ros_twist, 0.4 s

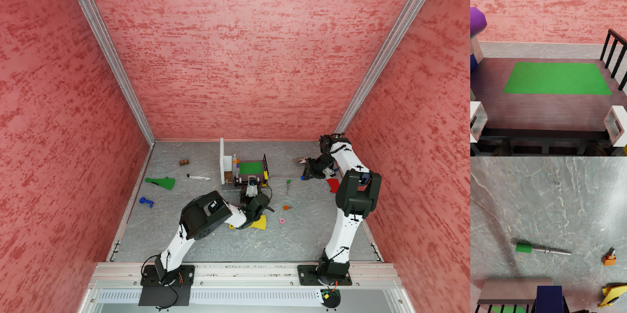R 399 -299 111, 0 34 -94, -100 -2 0, 16. L 377 -24 74, 97 4 -23, 4 -100 -3, 58. Camera -126 56 892, 64 -1 -77, 0 -100 1

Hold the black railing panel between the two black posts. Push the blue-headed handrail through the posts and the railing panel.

right_twist: {linear: {x: 0.000, y: 0.000, z: 0.000}, angular: {x: 0.00, y: 0.00, z: 0.00}}
right_gripper: {position: 0.000}
left_twist: {linear: {x: 0.001, y: 0.000, z: 0.001}, angular: {x: 0.00, y: 0.02, z: 0.00}}
left_gripper: {position: 0.018}
